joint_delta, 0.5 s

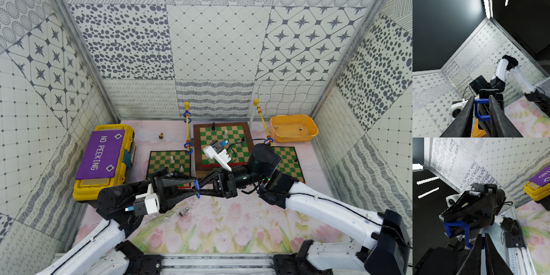R joints 50 75 58 20 -60 50, 130 67 379, -33 94 3, 61 24 -76, 4. L joints -33 46 30 57 55 12, 115 79 430, -8 -91 40, -71 -23 -66, 23. Camera -99 49 879, 63 -1 -78, 0 -100 1

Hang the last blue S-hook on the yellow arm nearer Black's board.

R499498499497499491496 L501501499501499495513
